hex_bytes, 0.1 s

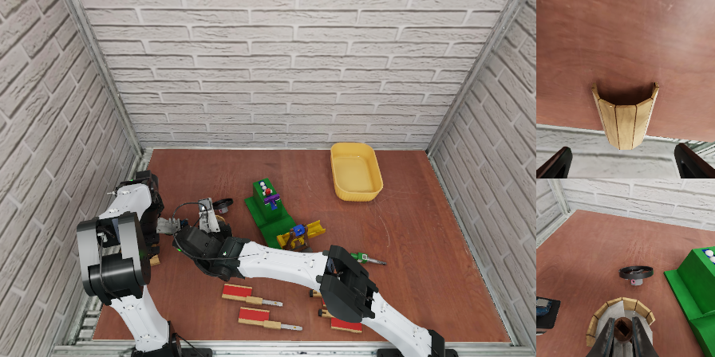R -154 762 461, -17 47 87, 98 -4 22, 18. L -357 827 431, -30 95 -8, 26 0 -96, 90. Camera 901, 0 77 63, 100 0 0

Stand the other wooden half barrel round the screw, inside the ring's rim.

8008008007FD809806FFF800800800800800800093
